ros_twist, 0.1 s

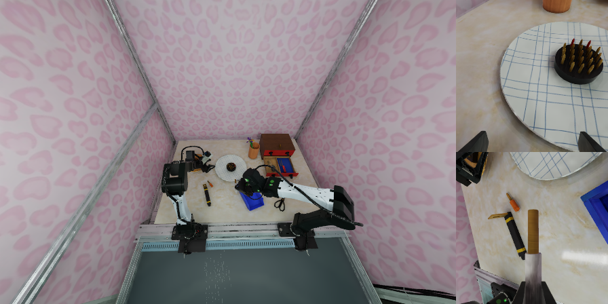R 201 28 159, 33 59 -74, -17 -73 -66, 12. L 438 201 74, 43 -75 -50, -86 -51 1, 69. Camera -134 87 887, 64 -1 -77, -2 -100 -1

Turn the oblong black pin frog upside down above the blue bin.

right_twist: {linear: {x: 0.000, y: 0.000, z: 0.000}, angular: {x: 0.00, y: 0.00, z: 0.00}}
right_gripper: {position: 0.000}
left_twist: {linear: {x: 0.010, y: 0.105, z: 0.007}, angular: {x: 0.08, y: 0.00, z: 0.22}}
left_gripper: {position: 0.069}
